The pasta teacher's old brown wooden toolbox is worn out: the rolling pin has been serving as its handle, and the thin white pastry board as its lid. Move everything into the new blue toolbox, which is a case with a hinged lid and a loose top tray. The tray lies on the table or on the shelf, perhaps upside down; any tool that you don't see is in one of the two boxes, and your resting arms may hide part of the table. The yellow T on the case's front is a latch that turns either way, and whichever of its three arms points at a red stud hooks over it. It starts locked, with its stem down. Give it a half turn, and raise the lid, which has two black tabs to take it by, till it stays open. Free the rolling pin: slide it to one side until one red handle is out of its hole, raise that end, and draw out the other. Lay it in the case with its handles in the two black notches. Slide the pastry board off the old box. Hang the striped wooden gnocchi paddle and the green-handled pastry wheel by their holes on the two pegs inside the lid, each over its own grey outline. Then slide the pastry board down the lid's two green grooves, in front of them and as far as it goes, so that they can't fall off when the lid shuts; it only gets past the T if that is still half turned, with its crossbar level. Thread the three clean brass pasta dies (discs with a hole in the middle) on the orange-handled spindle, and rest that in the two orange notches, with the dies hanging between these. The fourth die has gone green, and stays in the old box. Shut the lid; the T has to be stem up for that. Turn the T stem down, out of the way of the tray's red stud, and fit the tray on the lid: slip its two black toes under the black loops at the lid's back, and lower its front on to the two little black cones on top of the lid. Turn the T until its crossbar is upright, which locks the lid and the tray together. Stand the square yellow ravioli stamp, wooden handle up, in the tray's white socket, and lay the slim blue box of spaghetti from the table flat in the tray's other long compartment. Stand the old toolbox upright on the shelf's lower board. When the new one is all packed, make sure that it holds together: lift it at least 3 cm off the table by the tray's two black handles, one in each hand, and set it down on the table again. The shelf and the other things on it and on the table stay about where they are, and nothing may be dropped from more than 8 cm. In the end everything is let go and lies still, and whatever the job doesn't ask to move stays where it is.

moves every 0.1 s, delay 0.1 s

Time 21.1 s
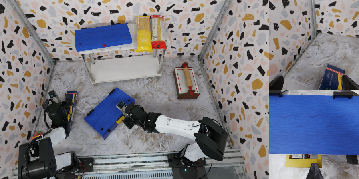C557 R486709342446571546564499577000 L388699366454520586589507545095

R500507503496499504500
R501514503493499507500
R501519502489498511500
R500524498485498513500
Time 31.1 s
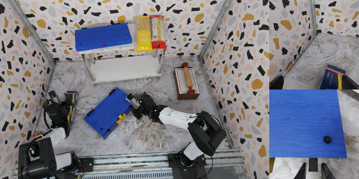C557 R497717357447572545564499577025 L388699366454520586589507545095

R496493504
R496493504
R497494503
R497494503
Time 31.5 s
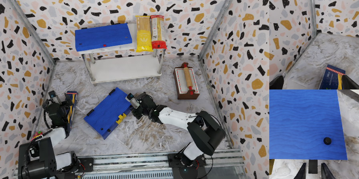C557 R497716358447572545564499577025 L388699366454520586589507545095

R497494503
R497495502
R498497501
hold
hold
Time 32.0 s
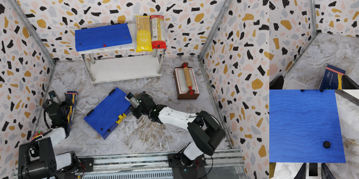C557 R496715358446571546564499577025 L388699366454520586589507545095

R500500500499500500495
R500500500499500500495
R500500500499500500494
R501501499499500499494
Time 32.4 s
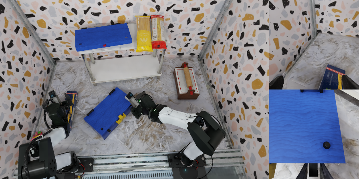C557 R496715358446571546565499576020 L388699366454520586589507545095

R501501499499499499494
R500501499500499499494
R501503498499500499494
R503504498499500498495
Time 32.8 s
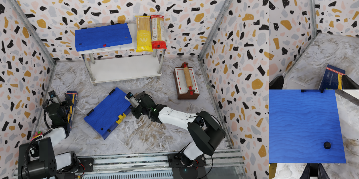C557 R495715358446571546564500577012 L388699366454520586589507545095

R504495498498500498495
R504487497498500498495
R503476498499500499495
R501467500501500500507
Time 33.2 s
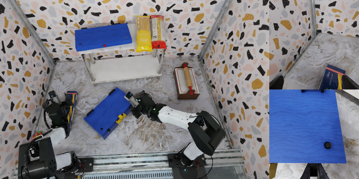C557 R495714358448573544564500577012 L388699366454520586589507545095

R498459503502500502500
R494451506504500504500
R489445510506500507500
R485441513508500508500
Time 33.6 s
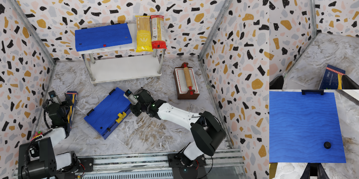C557 R496709358451577542565499576012 L388699366454520586589507545095

R482439517509500510500
R478438521510500511500
R475442523510500511500
R473447524509500510500
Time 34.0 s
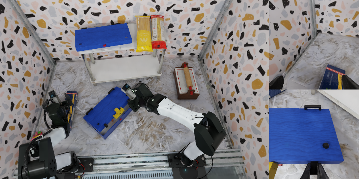C557 R491696362449574544565499576012 L388699366454520586589507545095

R472454525508500509500
R471456526508500509500
R469459528508501510500
R468462528508501510500
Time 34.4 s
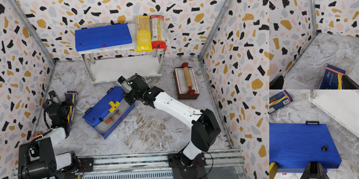C557 R485687368447572546564499577012 L388699366454520586589507545095

R467466528507501509500
R468471528506501508500
R468476528506501507500
R469480527505501507500
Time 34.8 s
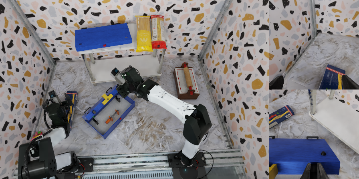C557 R476680375443567548564499577012 L388699366454520586589507545095

R469484527505501506500
R469488527504501506500
R470492526504501505500
R471495524503501505500
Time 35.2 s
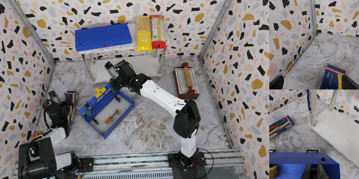C557 R467677382441564550564499577012 L388699366454520586589507545095

R480497517503501504500
R484499513502500503500
R486500511502500503500
R484500513502500503500
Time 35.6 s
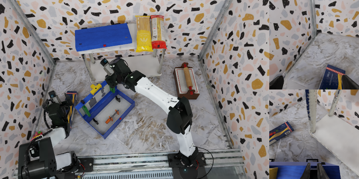C557 R462676386440562551564499577012 L388699366454520586589507545095

R484501514502500503500
R488501510502501503500
R489502509
R489502509
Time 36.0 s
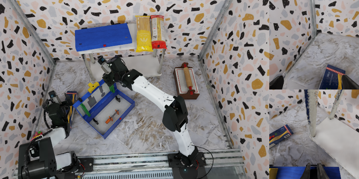C557 R458677389439561551564499577012 L388699366454520586589507545095

R487503510
R490502508
R492502507
R491502507
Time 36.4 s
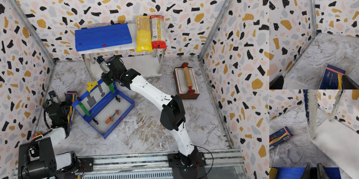C557 R456677391439560552564499577012 L388699366454520586589507545095

R490503508
R490503508
R493502506
R495502504
